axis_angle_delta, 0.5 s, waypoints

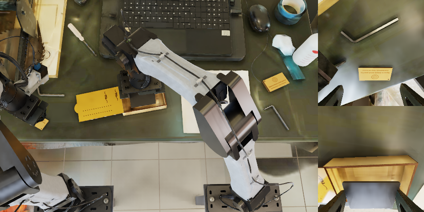R 294 46 34, -3 -2 -100, 15 -99 1, 74. L 243 357 36, 2 -1 -100, -48 -88 0, 86. Camera -7 23 823, 31 -3 -95, -2 -100 3

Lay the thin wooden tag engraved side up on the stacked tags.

right position: 0.3 0.2 0.1; rotation: 0.40 -0.90 0.20 1.0; gripper: 3.3
left position: -1.1 -0.1 -1.2; rotation: 0.16 0.97 -0.19 2.5; gripper: 8.6
